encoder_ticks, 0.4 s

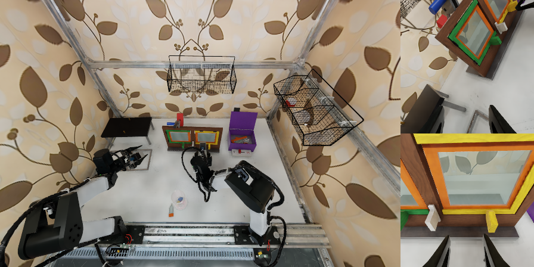R joints 47 111 45 43 46 16, 394 -63 89, 96 -1 -27, -2 -100 -1, 38. L joints 13 78 27 27 50 62, 354 254 149, 74 -62 -27, -61 -44 -66, 51. Camera -55 -54 801, 63 0 -78, 0 -100 0
2579,3307,2560,2542,2568,2234,38,2194,2940,2358,2350,2612,2754,51

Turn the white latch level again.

2640,3419,2715,2466,2653,2274,38,2194,2944,2359,2350,2612,2758,52
